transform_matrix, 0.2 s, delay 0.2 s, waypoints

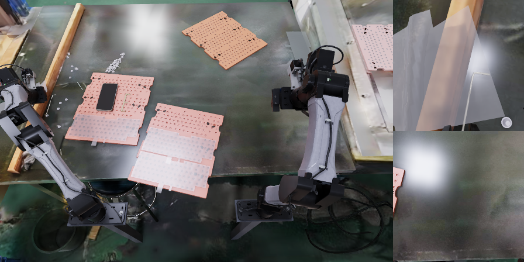R 273 -358 307, 47 -1 -88, -1 -100 0, 92. L 510 639 63, 57 13 -81, 22 -98 -1, 15. Camera -194 -45 932, 51 -2 -86, -2 -100 1
right matrix: 0.885 -0.013 0.466 0.273 -0.011 -1.000 -0.008 -0.358 0.466 0.002 -0.885 0.307; gripper: 0.092
left matrix: 0.792 0.221 0.569 0.510 0.175 -0.975 0.134 0.639 0.584 -0.006 -0.811 0.063; gripper: 0.015

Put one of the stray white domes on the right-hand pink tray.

left matrix: 0.755 0.260 0.603 0.561 0.207 -0.966 0.156 0.631 0.622 0.007 -0.783 0.045; gripper: 0.014
